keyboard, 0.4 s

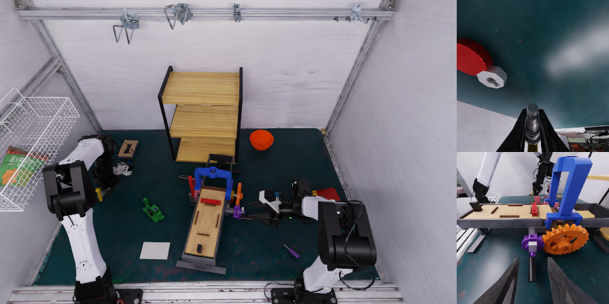R 89 781 402, -95 28 13, 14 2 99, 44. L -488 833 518, -20 96 -20, 78 3 -63, 20. Camera 873, 0 75 66, 100 0 0

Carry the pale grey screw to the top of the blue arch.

L> d70 r31 w9 i6 q25 l11 x20
